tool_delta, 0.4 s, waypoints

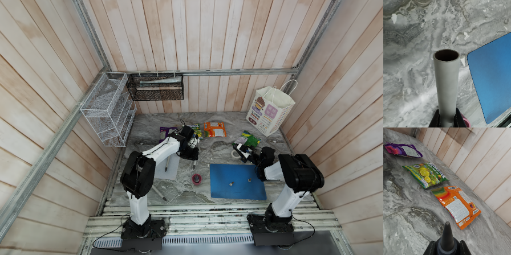R 250 787 508, -66 16 73, 60 -47 65, 24. L 8 809 448, 44 90 7, 84 -39 -37, 13. Camera 905, -1 76 64, 100 2 0

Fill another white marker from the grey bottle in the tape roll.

R558508503500522452476 L529550477476529537487
